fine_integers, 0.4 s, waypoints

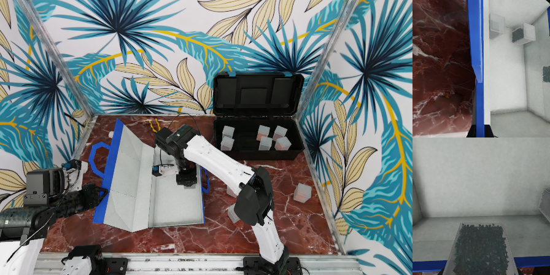R 265 -9 172, 6 -3 -100, 100 7 6, 50. L 177 248 245, 60 -34 -73, 7 -88 47, 5. Camera -111 -66 884, 62 -1 -78, 0 -100 1
26453,-862,17193,20972,22494,294,5007,17665,24773,24516,25548,2952,8221,465

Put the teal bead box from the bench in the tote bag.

27068,-938,11780,20924,22527,-762,3888,17671,24792,24507,25549,2976,8219,0
